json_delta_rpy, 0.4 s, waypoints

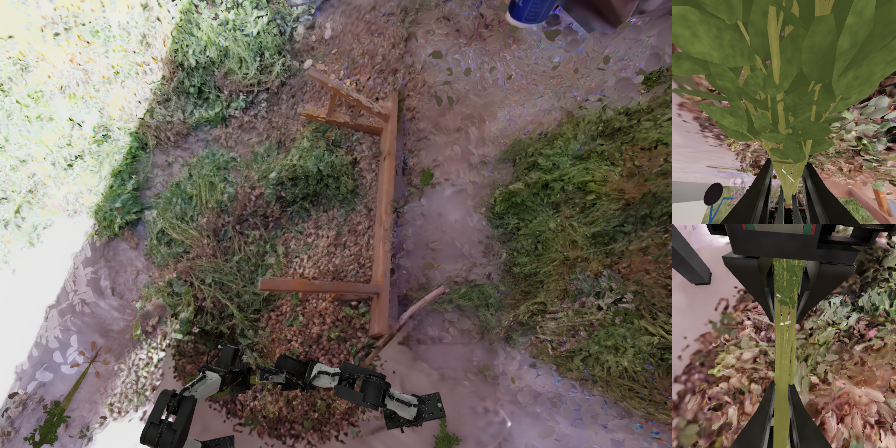R 192 100 91, 4 65 -76, 100 -7 -1, 12. L 203 190 77, -8 -40 -91, 99 -15 -2, 30. Camera 70 -101 1520, 44 -8 -89, -18 -98 0

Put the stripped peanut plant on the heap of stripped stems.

{"right": {"position": {"x": 1.9, "y": -2.2, "z": -3.5}, "rotation": {"roll": -0.2, "pitch": 0.0, "yaw": -1.3}, "grip": 0.00}, "left": {"position": {"x": 1.0, "y": -3.0, "z": 1.4}, "rotation": {"roll": -0.6, "pitch": -0.3, "yaw": 0.3}, "grip": 0.80}}
